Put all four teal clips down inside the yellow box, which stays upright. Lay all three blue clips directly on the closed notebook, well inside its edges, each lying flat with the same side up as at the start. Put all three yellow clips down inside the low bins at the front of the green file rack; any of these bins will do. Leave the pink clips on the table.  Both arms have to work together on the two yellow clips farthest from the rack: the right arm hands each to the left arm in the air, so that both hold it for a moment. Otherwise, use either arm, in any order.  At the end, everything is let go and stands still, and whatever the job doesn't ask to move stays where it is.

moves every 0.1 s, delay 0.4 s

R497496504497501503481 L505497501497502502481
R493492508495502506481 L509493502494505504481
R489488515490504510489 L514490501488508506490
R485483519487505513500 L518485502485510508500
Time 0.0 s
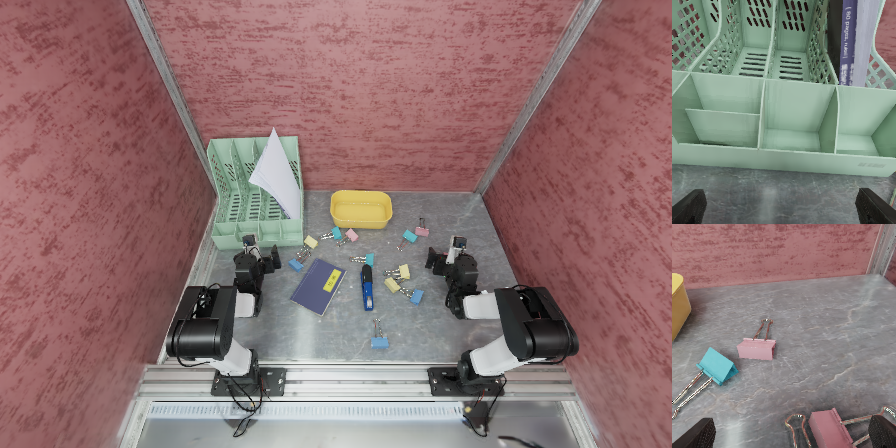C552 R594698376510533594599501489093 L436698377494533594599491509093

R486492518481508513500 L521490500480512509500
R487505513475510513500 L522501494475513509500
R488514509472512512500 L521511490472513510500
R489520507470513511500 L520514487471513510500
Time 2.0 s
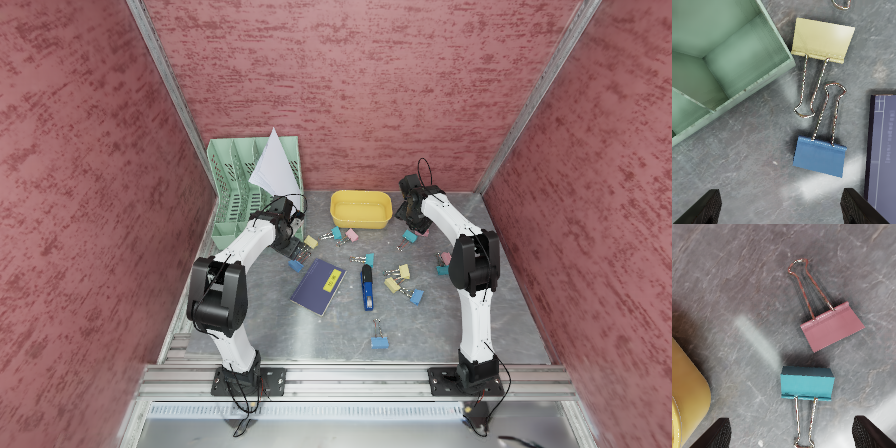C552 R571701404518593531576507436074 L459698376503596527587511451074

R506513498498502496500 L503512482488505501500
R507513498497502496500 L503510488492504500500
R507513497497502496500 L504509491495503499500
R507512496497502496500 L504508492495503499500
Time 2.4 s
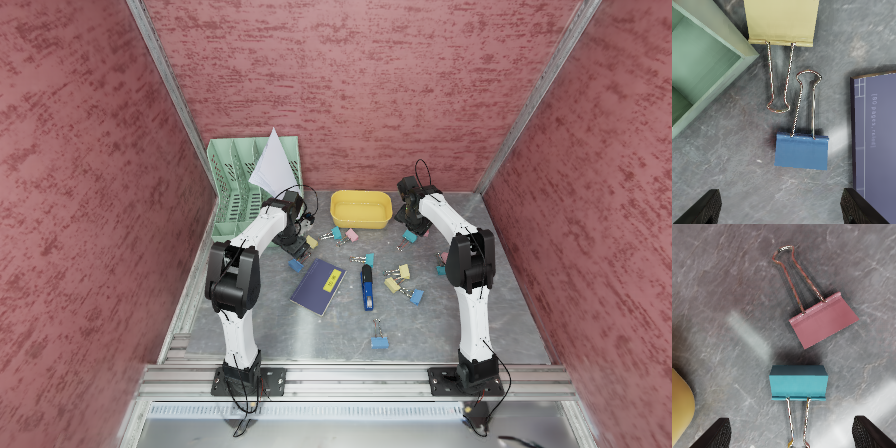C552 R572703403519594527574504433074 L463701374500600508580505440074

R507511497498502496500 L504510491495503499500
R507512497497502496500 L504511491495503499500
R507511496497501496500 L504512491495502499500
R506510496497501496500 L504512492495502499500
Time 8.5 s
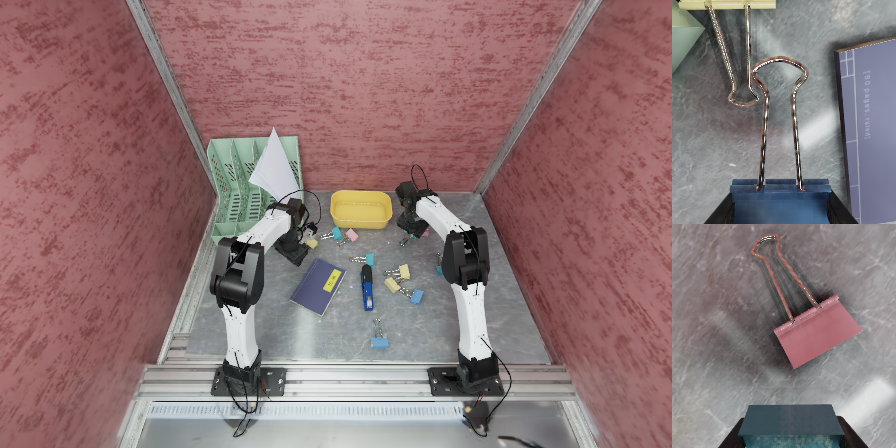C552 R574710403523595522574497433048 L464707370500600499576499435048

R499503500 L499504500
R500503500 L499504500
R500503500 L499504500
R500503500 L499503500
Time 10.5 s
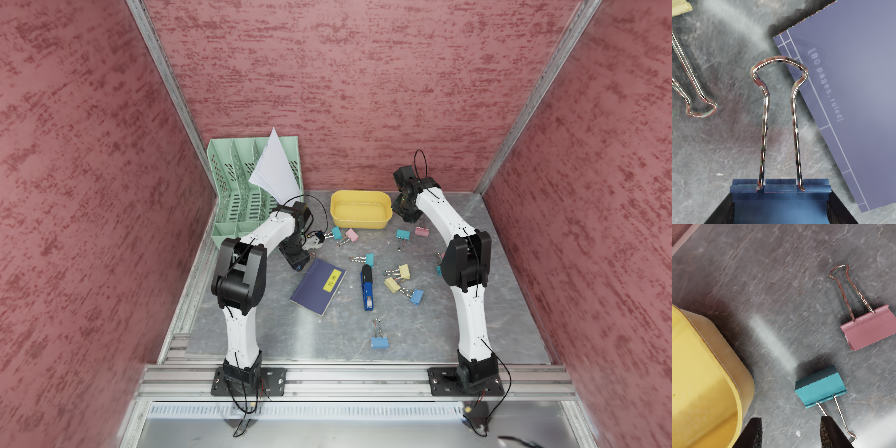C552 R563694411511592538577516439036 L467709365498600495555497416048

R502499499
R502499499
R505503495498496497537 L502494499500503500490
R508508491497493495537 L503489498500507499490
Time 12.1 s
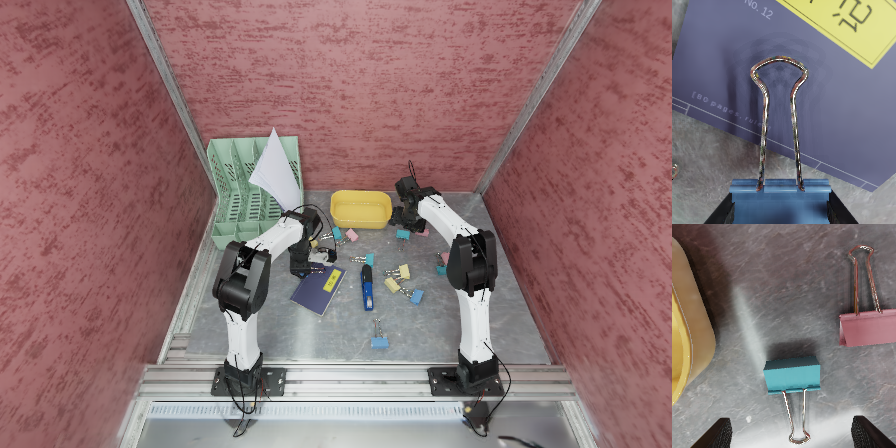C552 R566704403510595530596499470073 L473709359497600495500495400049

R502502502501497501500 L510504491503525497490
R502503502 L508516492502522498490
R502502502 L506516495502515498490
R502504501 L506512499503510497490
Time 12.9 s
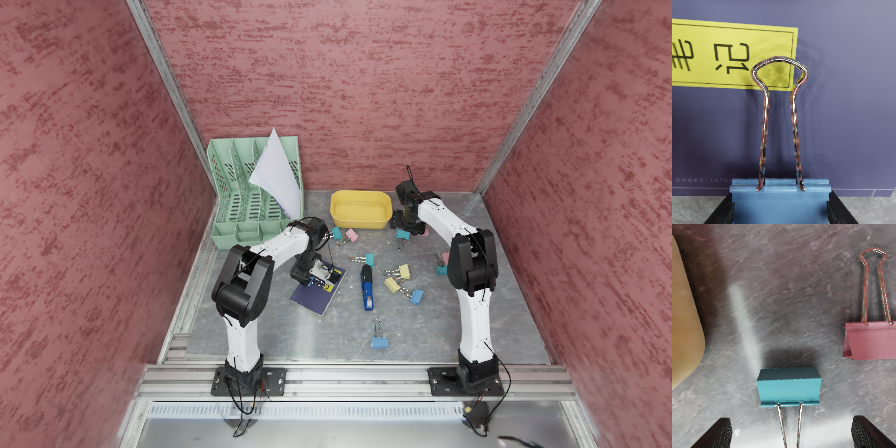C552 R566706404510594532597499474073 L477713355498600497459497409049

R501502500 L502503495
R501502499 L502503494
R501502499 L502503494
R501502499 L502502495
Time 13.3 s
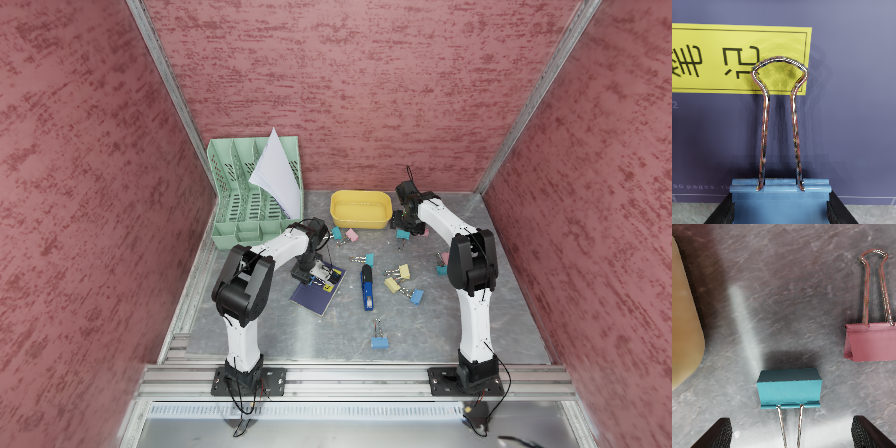C552 R566707404509594532597499474073 L477714357500600500457500410049

L501499497
L501499499
L501498499500500499514
L501498500500500499510
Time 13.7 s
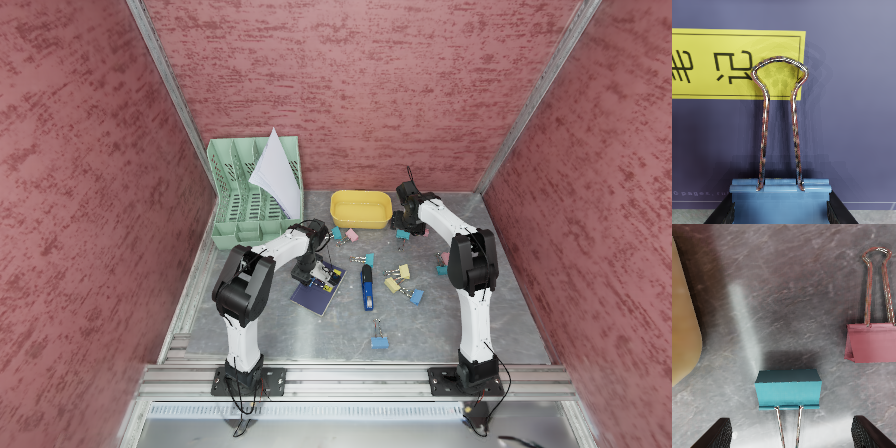C552 R567708404508594532597499476073 L478715356499600499456499410049

L501498500500500499507
L501498500
L501490500
L501483501
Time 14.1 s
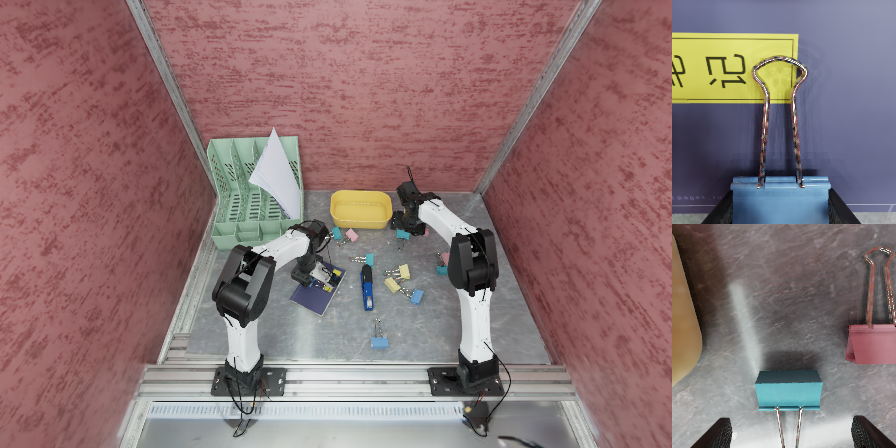C552 R566708404508594532597500476073 L478715355499600499455499411059

L501479501
L502475503
L502476503
L501481502
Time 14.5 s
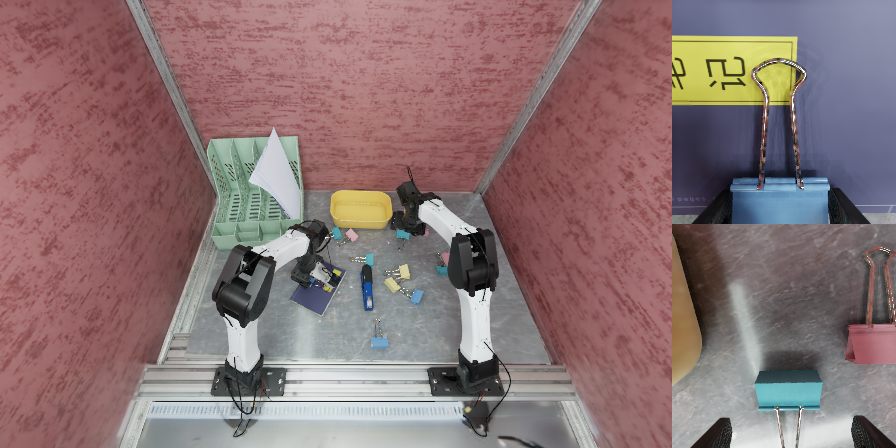C552 R566708404508594532597500476073 L478715355499600498455498411059

L500483501
L500483500
L500481501
L501479502
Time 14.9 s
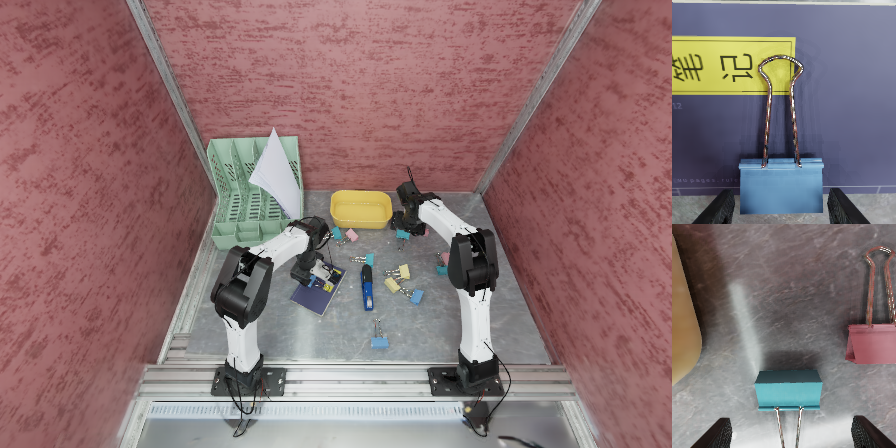C552 R566708404508594532597500476073 L478711355500600498455498411059

L501482502
L501486502
L501489502
L501490502
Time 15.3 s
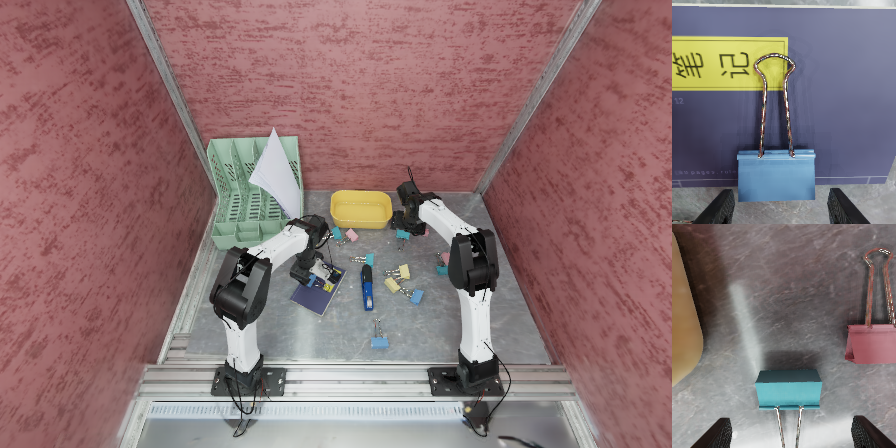C552 R566707404508594532597500476073 L478709355499600497455497411059

L501490503
L501492503
L501494502
L500498501
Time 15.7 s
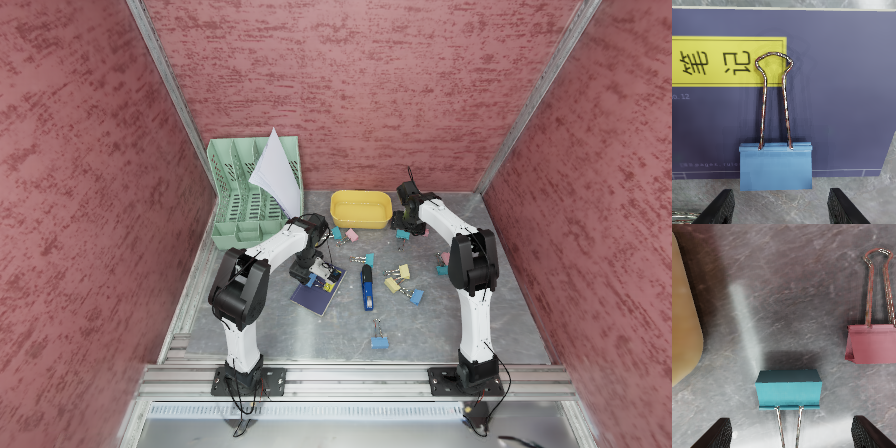C552 R566707404508594532597500476073 L478707355499600497455497411059

hold
hold
hold
R501506501 L499501506499494498513
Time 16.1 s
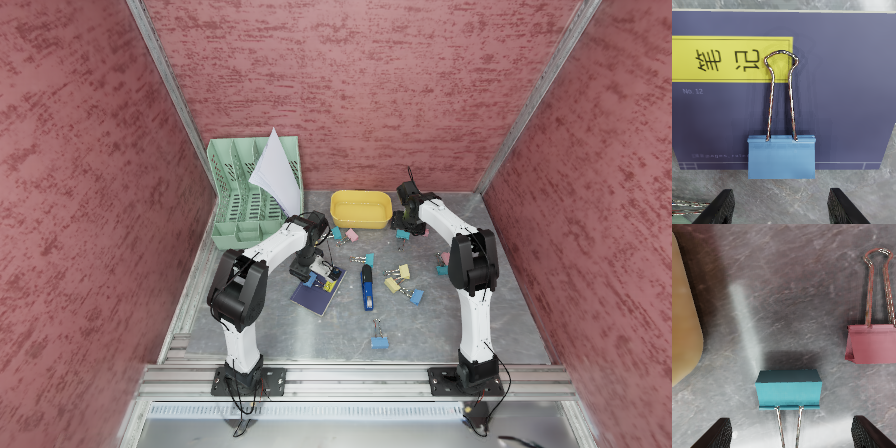C552 R566707404508594532597500476073 L478705355500600499455499411059

R501511502 L498502512498488495513
R502520504 L501498521498483491507
R502526507 L502498527497478487500
R502528508 L505500532496477485500
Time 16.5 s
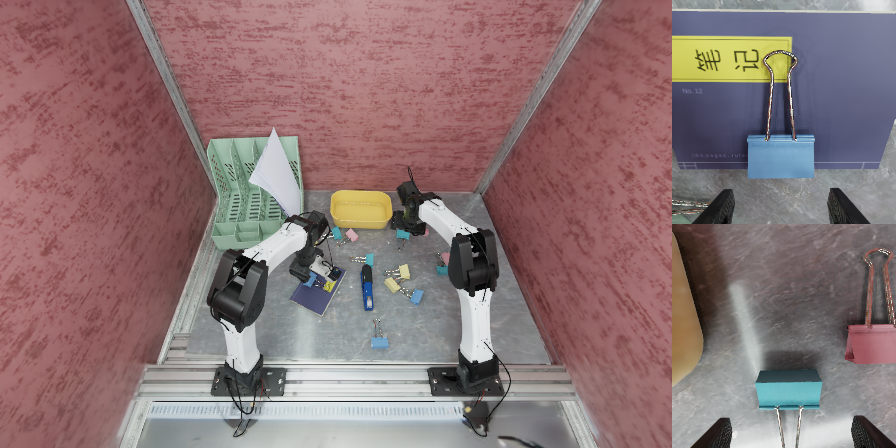C552 R566708404508594532597500476073 L478705355500600499455499411064

R502529508 L509502534496477482500
R501530506 L511502535496478481500
R501532504497499499500 L512502536496478480500
R501530501496499499500 L512502538496479479500
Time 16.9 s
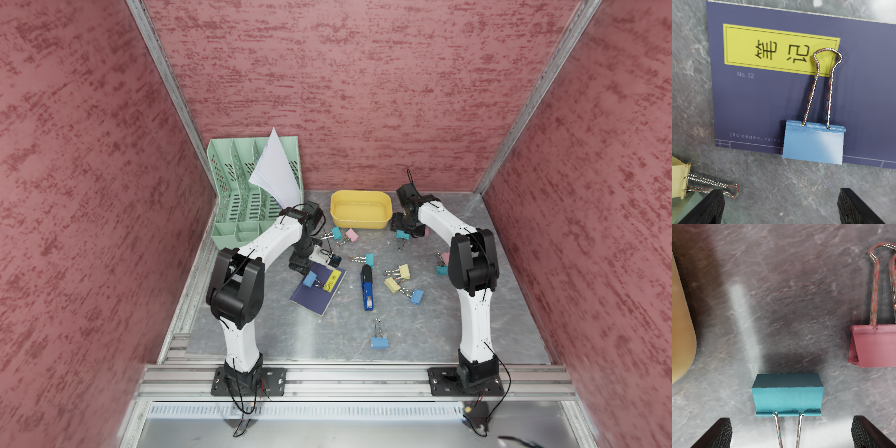C552 R567710404508594533597500476073 L479700363511599503468506406071

R502527500496499499500 L512502540496479478500
R502524500496499499500 L512503541495480477500
R502523500496499499500 L513502542495480477500
R502523499496499499500 L513502544494482476500
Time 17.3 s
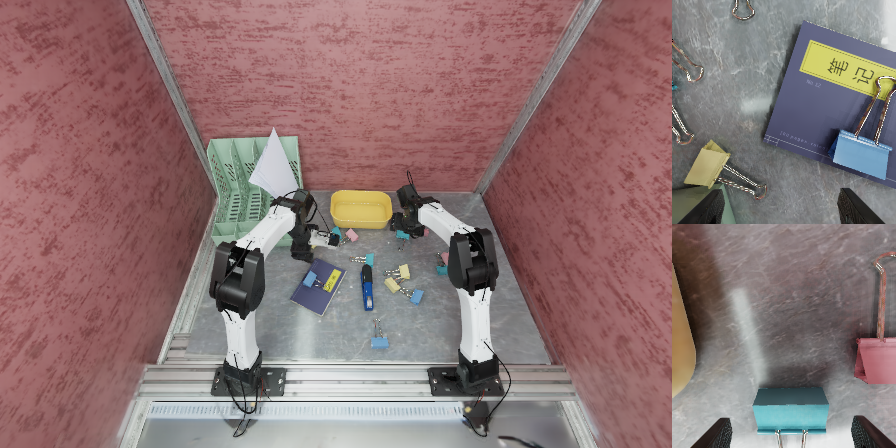C552 R567712406507593535597501476073 L482697373528596505488509401071

R501523499496499499500 L513501544494483475500
R501520499496499499500 L513501545494484474500
R500513499 L512502544493485474500
R500503500500500500463 L513505541493488476500
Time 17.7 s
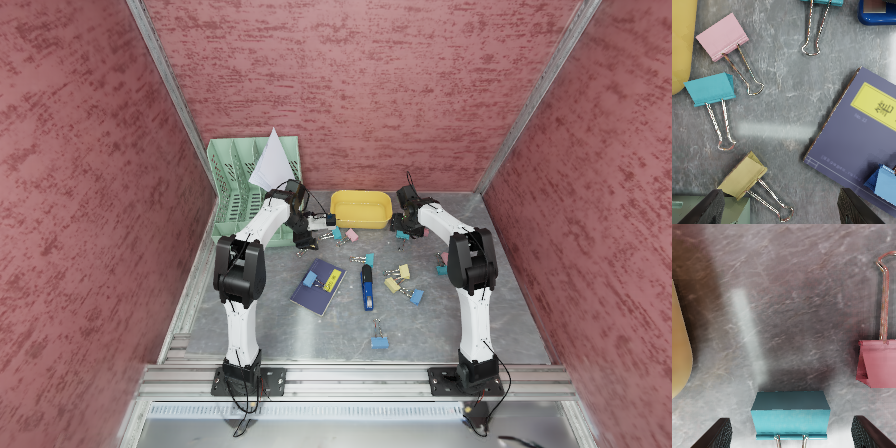C552 R567713406507593535597501476073 L485693386547588510511506401071

R499499501501500500463 L513508538493491477500
R499499501501500500480 L511516528494494482500
R500499500500500500488 L509523520495495486500
R500499500500500500488 L508527512496497490500
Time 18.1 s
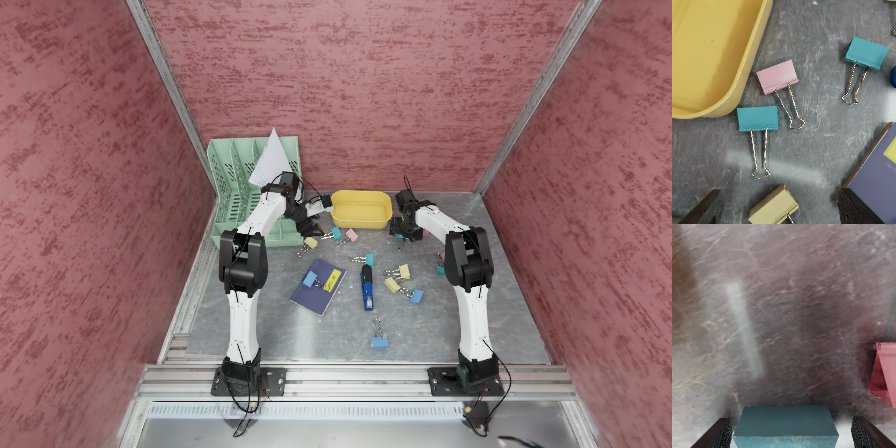C552 R567719406508594532597499476064 L488691397562577514524499403071

R500499500500500500488 L508529508496499493500
R499488501 L507531505496499495500
R499480501501500500490 L506531504496499497500
R499475502 L504529504497499498500
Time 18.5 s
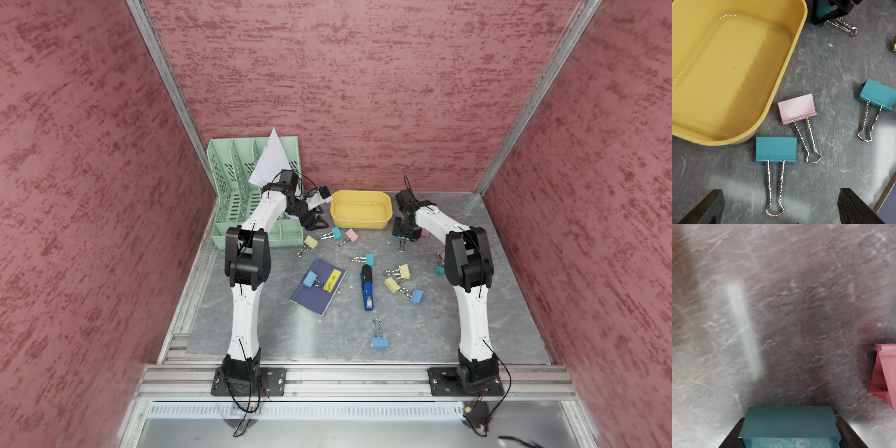C552 R567719406508594532597500477048 L492692404572567515528491404071

R499470502 L504526505498499498500
R499468502 L504526504497500498500
R500469500 L504526502496500498500
R500470499 L504525502496500498500
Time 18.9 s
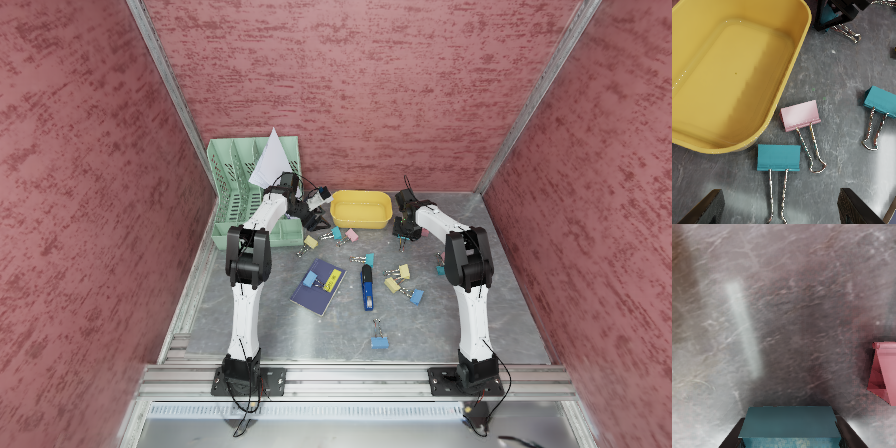C552 R567718406508595531597499477048 L493694405575565516529490405071

R500470500 L504524502497500499500
R499468501 L505524502497500499500
R499466503503500501490 L506525501497500499500
R499467503504500501490 L505524500496500499500
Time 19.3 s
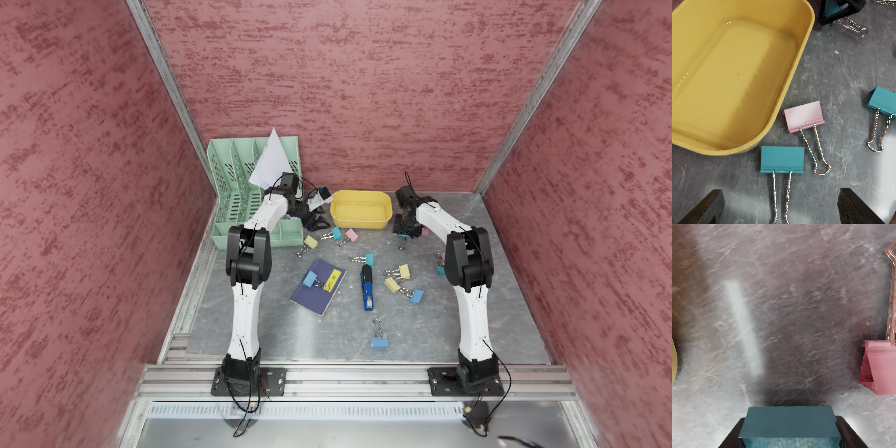C552 R567715406508595530597499477048 L493694406575564516529491405071

R499470503504500501490 L505521499497500499500
R500474501503500501490 L505518500
R500475501503500501490 L504518500
R499474502504500501490 L503516500
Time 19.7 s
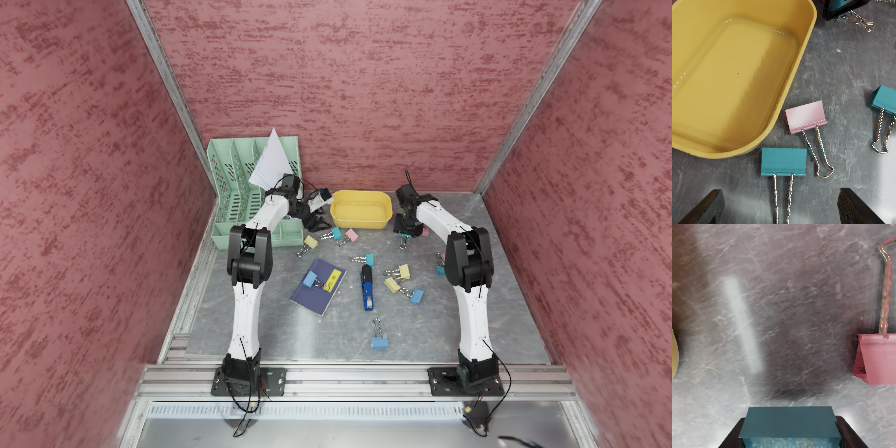C552 R567713405509595529597498477048 L494697406575564516528491405071

R499474503504500501490 L502516500497500499500
R499476504504500501490 L502516500497499499500
R499480503504500501490 L502516499497500499500
R500489501 L501514499497500499500
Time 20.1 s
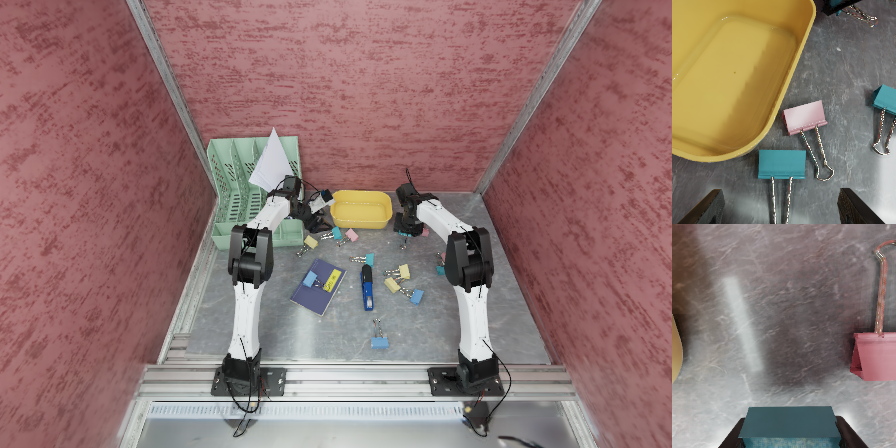C552 R567712405509595528597498477048 L495698406575564516528491405071

L501509499
R501506498 L501503500
R501508498
R501508498 L500497500
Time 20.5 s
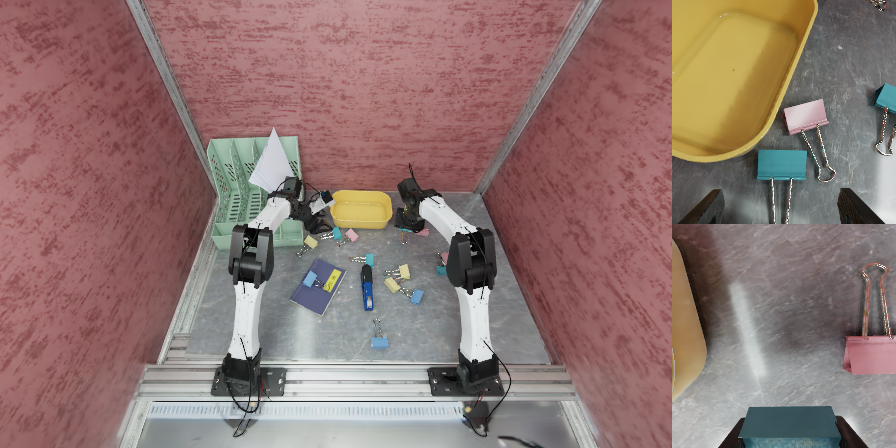C552 R567704407508594533597500477048 L495701406576564515528489405071

R501507498 L500498500
R501507498
R501507499
R500507499
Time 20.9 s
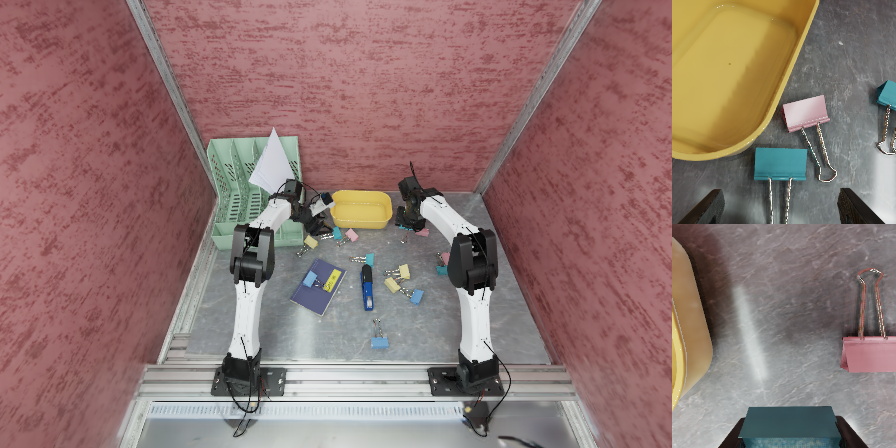C552 R567704406508594533597500477048 L495702406576564514528487405071

R500506499
R500506499
R500505500
R500503501
R500503501
R500503501
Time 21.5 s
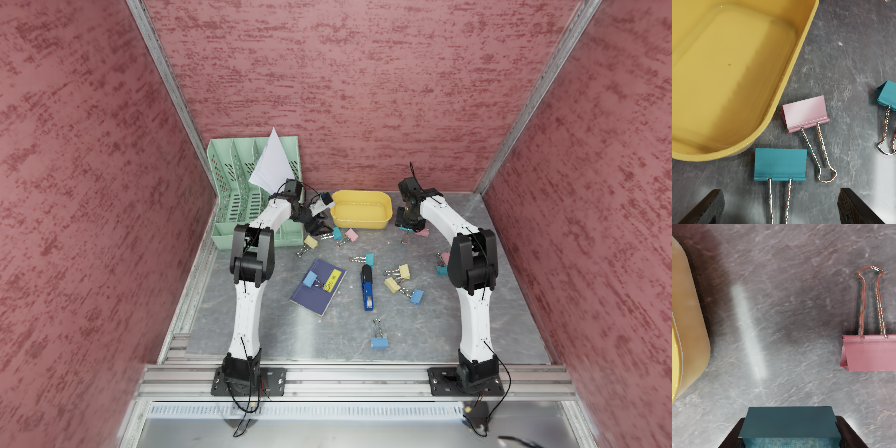C552 R567705406508594533597500477048 L495702406576563514528487405071

R500503501
R500503501
R500503501
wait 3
R500498501
R500498501
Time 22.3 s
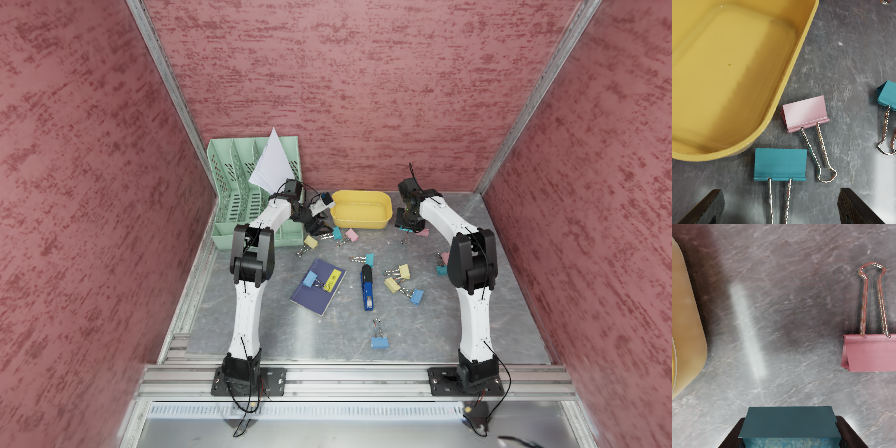C552 R567706406508594532597500477048 L495702406576563514528487405071

R500498501
hold
R500498501
hold
R492492503501497500490 L502504501
R485486505503495500490 L505510501500500501500
R478478510505492499490 L509519502
R476474513506490499490 L514529503
R471473518508489499490 L514537503
R470474521510488499490 L512541503
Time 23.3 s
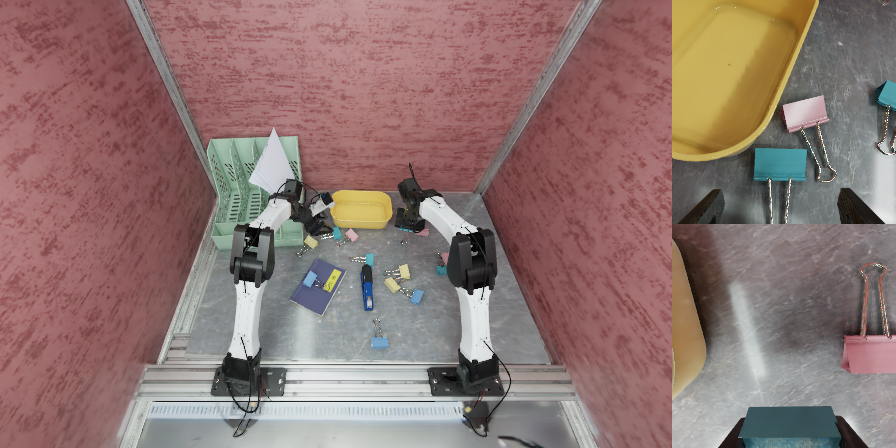C552 R567705407508594533597500477048 L495702406576563514528487405071

R478483515507491498490 L506536504499499502500
R477487515508490498490 L503530505
R474488519510489498490 L502525506
R469486524513488498490 L502524505
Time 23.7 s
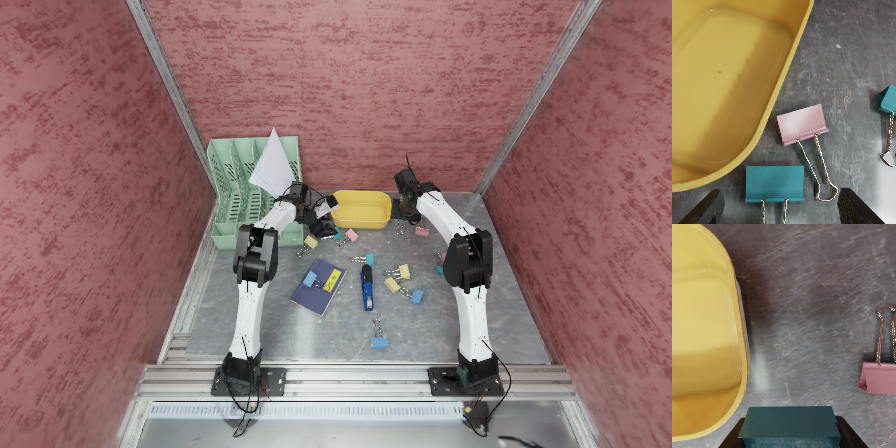C552 R560696414504590543599503486048 L501707405577563513526488404071

R464483529516487498490 L503525503499498502500
R463482531518487498490 L501524502498498502500
R463482532518487498490 L499522502498498503500
R463487532518488498490 L497519503499498503500
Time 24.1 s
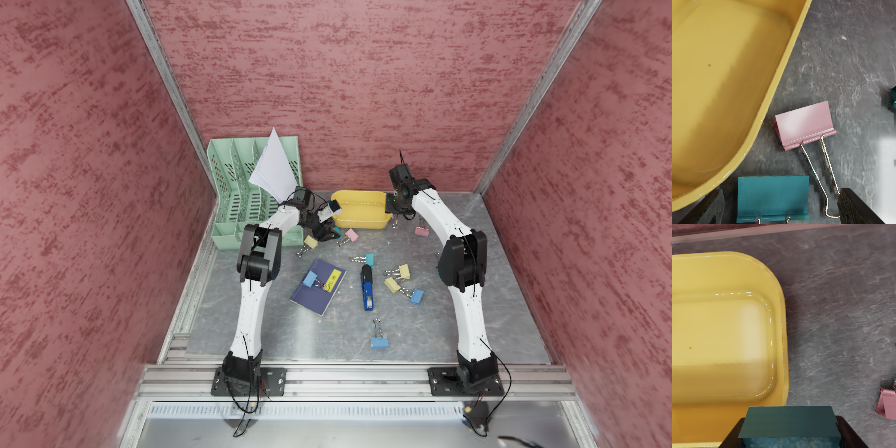C552 R555693418501587549600502495048 L502711406577562513525489404071

R464492533518488498490 L497517502499498503500
R466504529516489497490 L497517502499498503500
R468512527514490497490 L497517502499498503500
R471518523512492497490 L497516501498498502500
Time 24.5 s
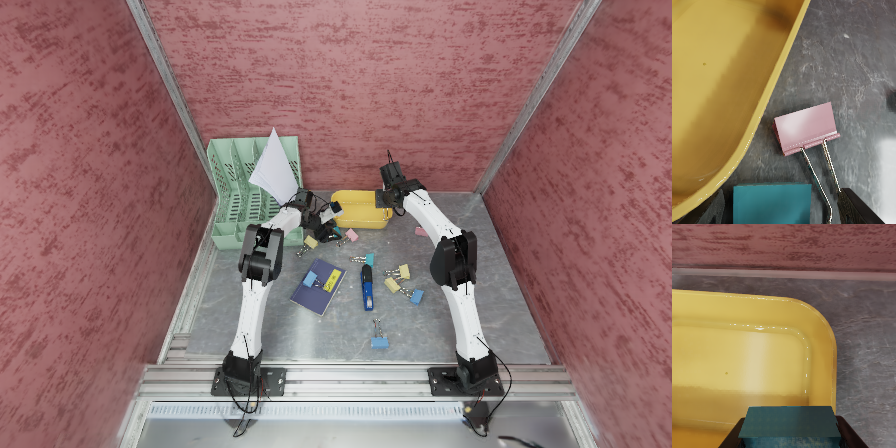C552 R544690428495579562600500509048 L504713406577562513525488404071

R474520521510493498490 L498512500
R480524515507495498490 L499506500499499501465
R484525511505496499490 L499502500500500501465
R489523507504498499490 L500501500500500500481
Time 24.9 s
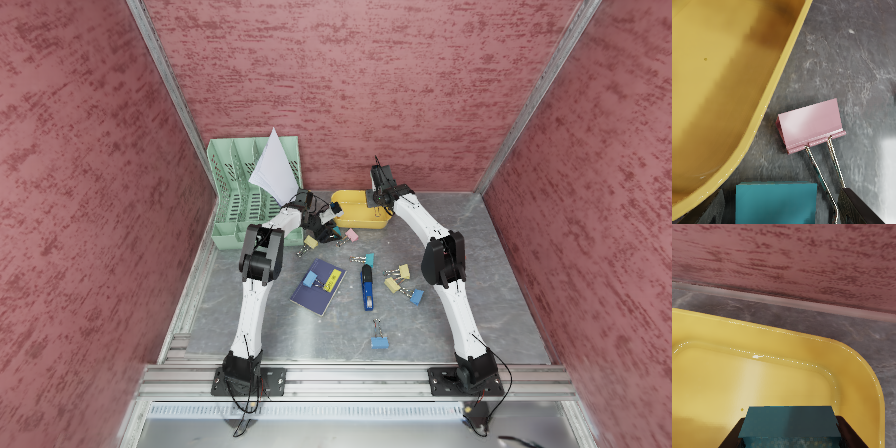C552 R536698435491573568598494519048 L503715406576563514527488404071

R491521503503498500490 L500501499500500500487
R492517501 L500501499500500500487
R493515500 L500501499500500500487
R494513498500499499514 L499490494
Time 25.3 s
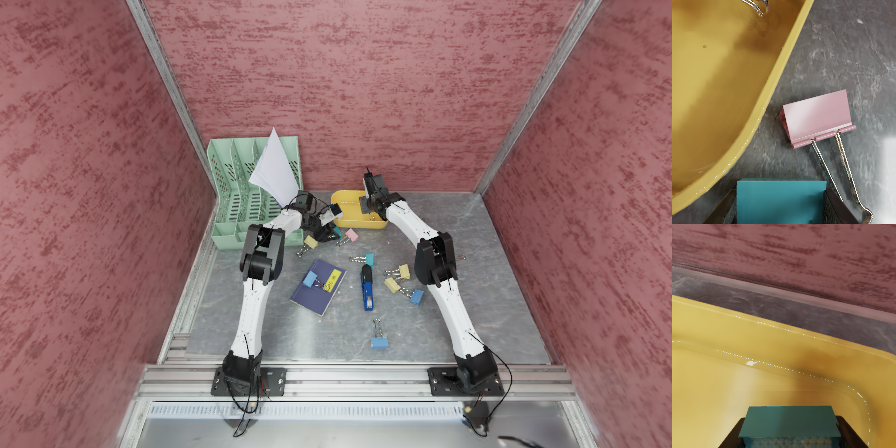C552 R533708438490572569597492523048 L503717407576564514527488405050

R494513496499499499514 L499479489499500500490
R495513495499499499511 L499467485
R494511495 L500454482500500500490
R496494496 L501454486
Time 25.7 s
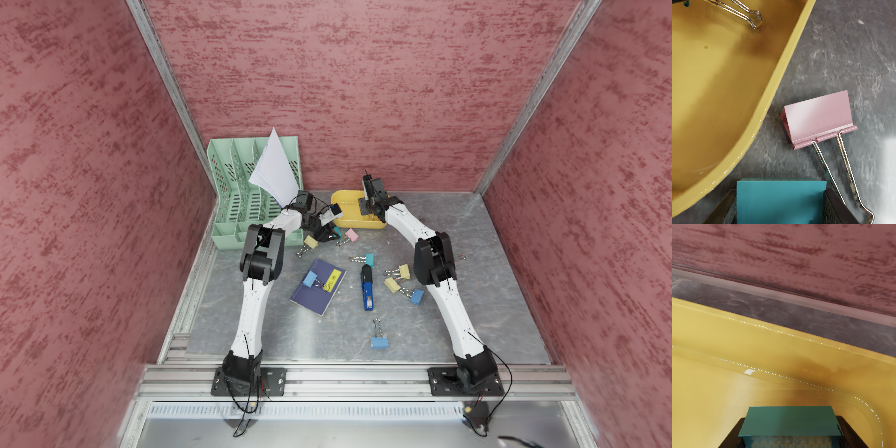C552 R533710440489570571597492523049 L503717407576563514528489405050

R496473498502499501500 L502456492504501499490
R498458498503499502500 L502461496505501498490
R498455499504500503500 L501468498504500499490
R498441497504499503500 L500471498504500499490
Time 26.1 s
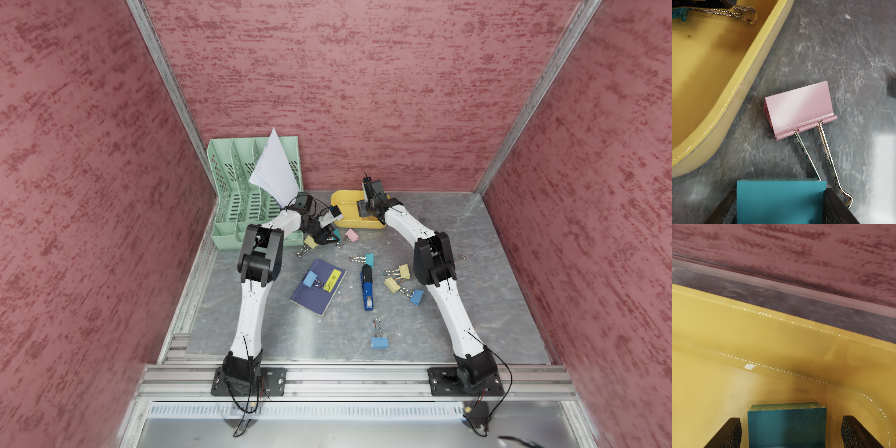C552 R533712439490571570597491523061 L502715402575565512528485405050

R498428493505498503500 L501469501505500498490
R497430495506498503500 L502468502505500498490
R498423492506498503500 L502467502505500498490
R497434494506498503500 L502467503506500498490
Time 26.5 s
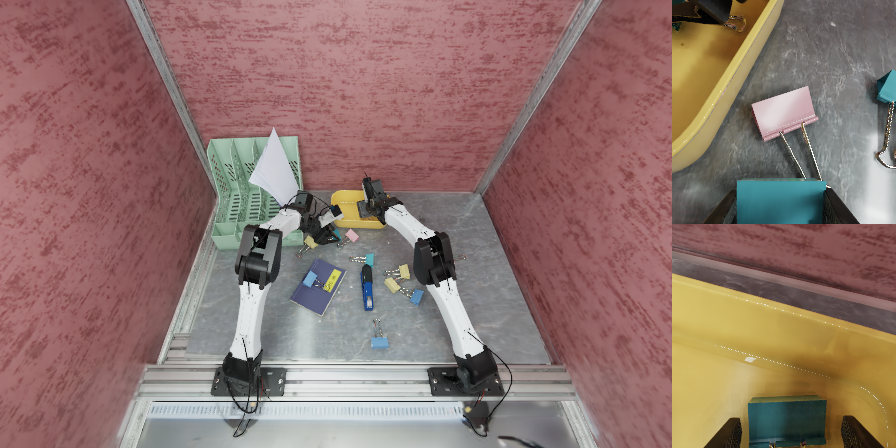C552 R533712438491573568597491523061 L502712400574566511528484405050

R504442483501494498512 L502469503506501498490
R509446472497490494512 L501477503504501498490
R508453475497491495507 L501490501
R511461469495488492500 L501498501
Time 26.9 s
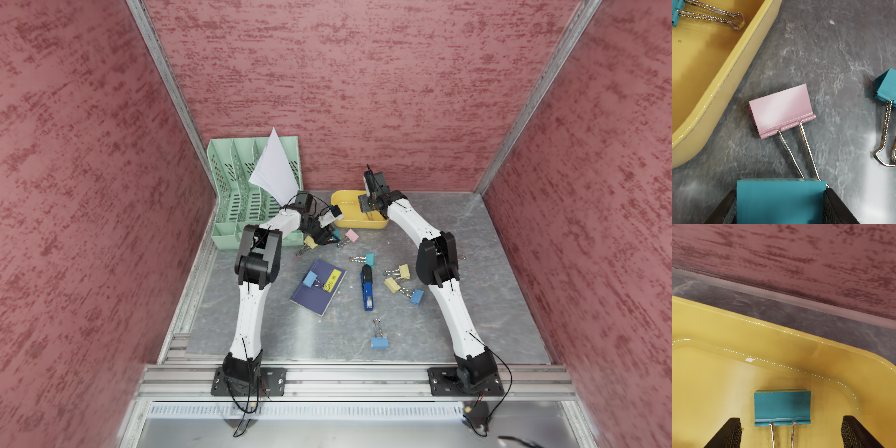C552 R534701437490572569597490524061 L502711400574566511528484405050

R517475465491486489500
R521485458488483486500 L501500502
R522486456487482485500 L501501502
R521484454488480486500 L501502501
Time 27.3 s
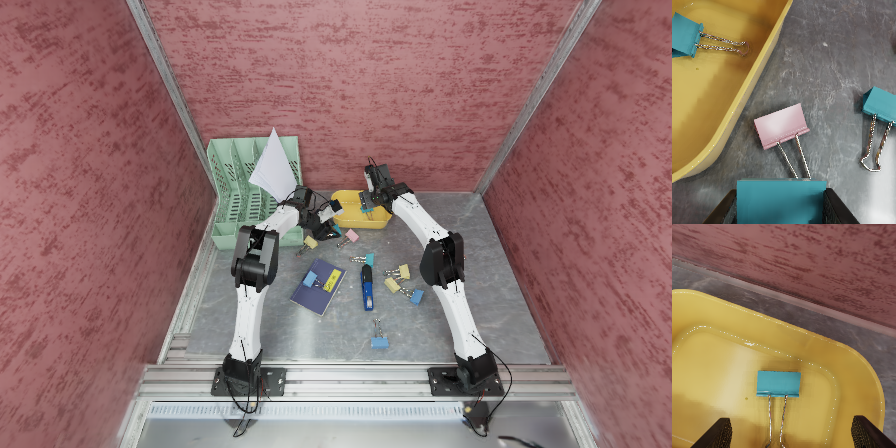C552 R535690431489575566594485532073 L502705400575565513528487405050

R519481454489479487500 L501504500
R518482453488478488500 L501504500
R518483454488477488500 L500505500
R519486453487477489500 L500506499
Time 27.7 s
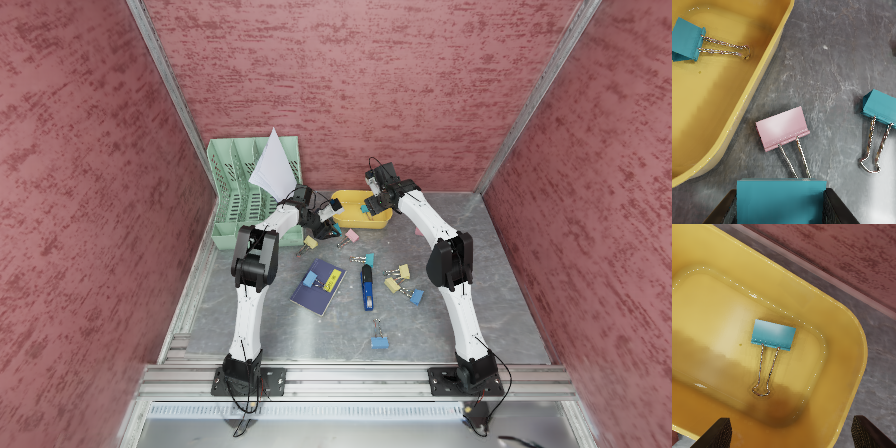C552 R541691421492583555586478546073 L503703401575564514528488405050

R520489450486477490500 L499506499
R520490449485477491500 L499506500
R519490449485477492500 L499506499
R519491449485476493500 L499506500
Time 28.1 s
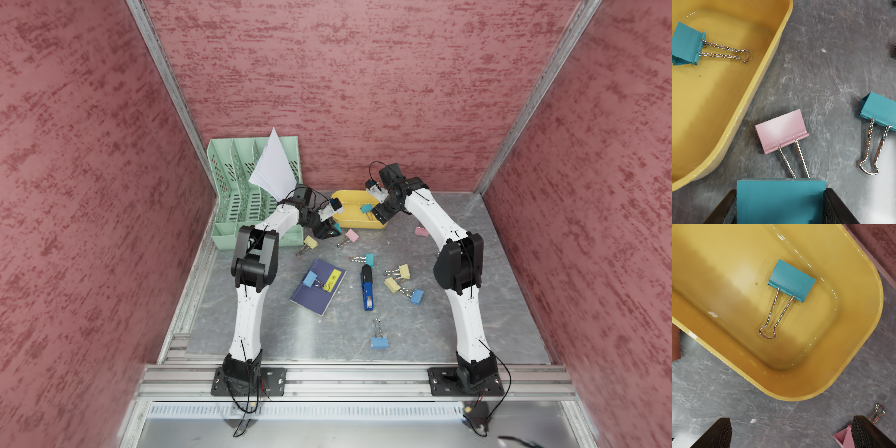C552 R545690410494591542571474565073 L503703401576564514527488405050

R519492447484476494500 L499504500
R519494447484476495500 L499502500
R519494447484476496500
R518495446483476497500
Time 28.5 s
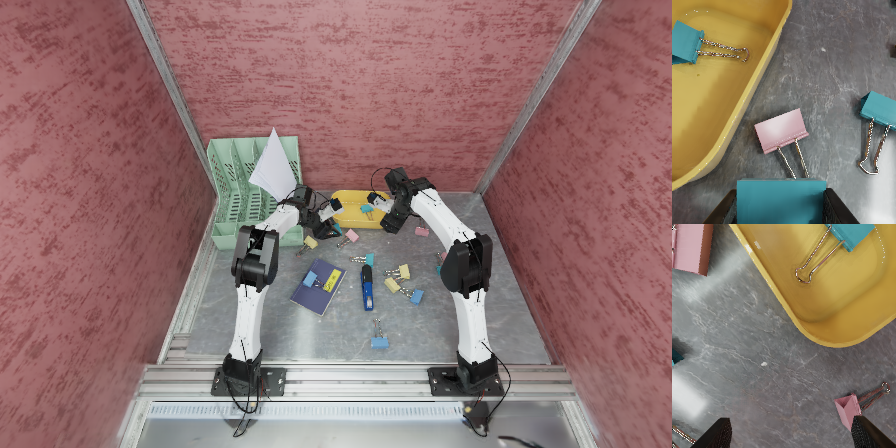C552 R551691398497596527553478582073 L503703400576564513527488404050

R518496446483476498500
R517501448482477499500
R515504451483479500500
R511502460486484501500
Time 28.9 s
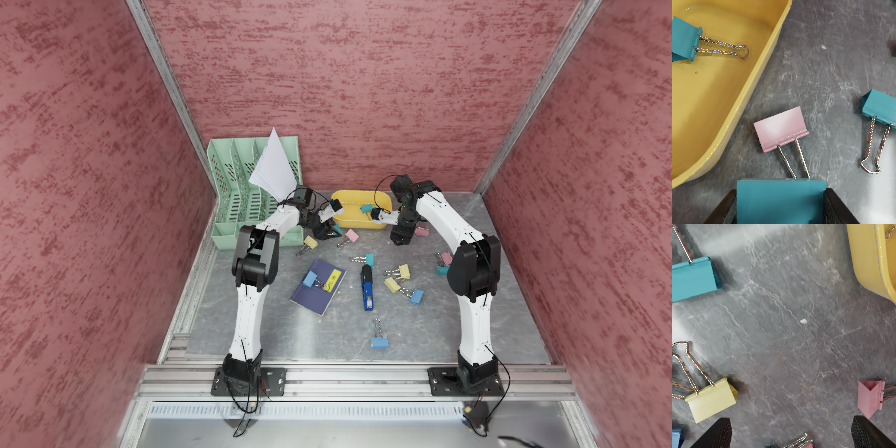C552 R556694385500599512532489594073 L503704400576564513527487405050

R507504469490488502500
R504503477494491503500
R503504481496493503500
R501498487498495504500
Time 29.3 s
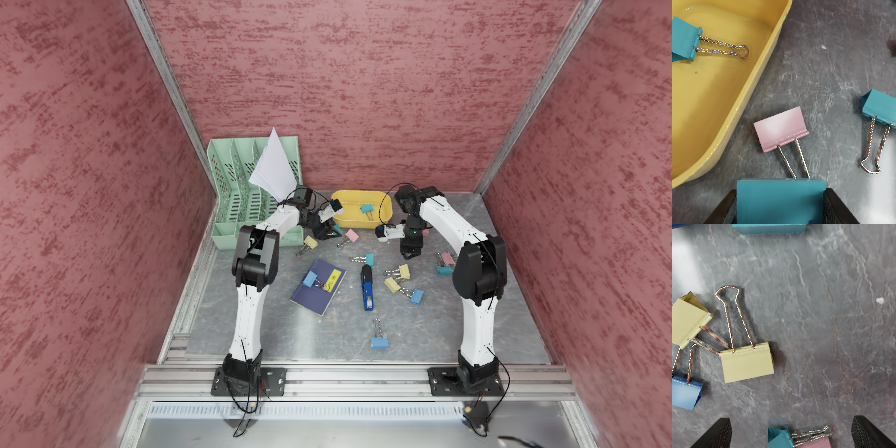C552 R561698374503600496511504599073 L503704400576564513527487405050

R500496489499497504500
R499495490499498504500
R500496488499499503500
R500495488499500503500
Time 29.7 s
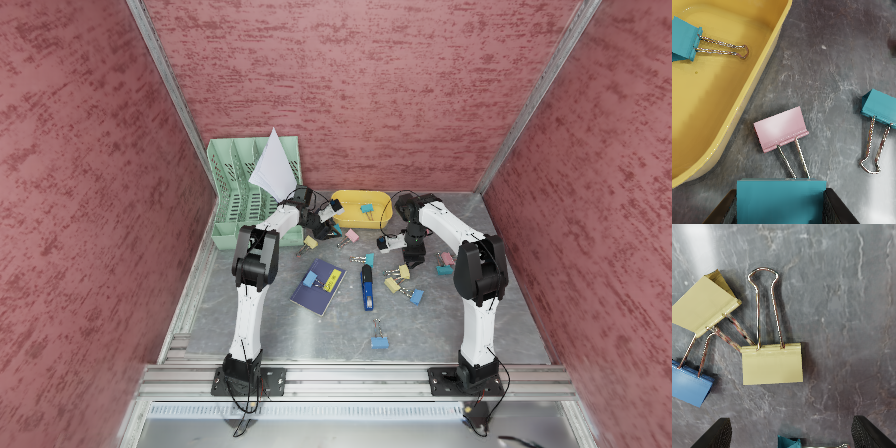C552 R563704369504599489502511599073 L503704400576564513527487405050

R500495488499500503500
R499495489499500503500
R499495489499500503500
R499493490499500503500
